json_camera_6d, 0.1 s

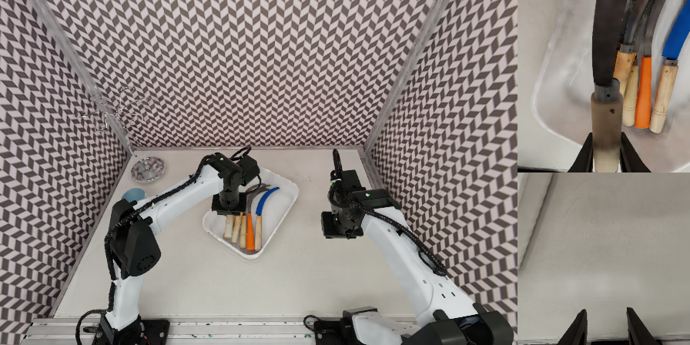R 221 176 673, -1 46 89, 100 1 0, 34. L -95 136 751, -7 57 82, 100 7 5, 24. Camera 798, -1 -63 -78
{"right": {"position": [0.221, 0.176, 0.673], "rotation": [0.009, -0.888, 0.459, 1.000, 0.013, 0.005], "gripper": 0.034}, "left": {"position": [-0.095, 0.136, 0.751], "rotation": [0.028, -0.822, 0.568, 0.997, 0.066, 0.046], "gripper": 0.024}}

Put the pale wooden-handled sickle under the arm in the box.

{"right": {"position": [0.220, 0.176, 0.673], "rotation": [0.009, -0.887, 0.462, 1.000, 0.015, 0.008], "gripper": 0.033}, "left": {"position": [-0.080, 0.127, 0.751], "rotation": [0.106, -0.824, 0.556, 0.991, 0.134, 0.010], "gripper": 0.000}}
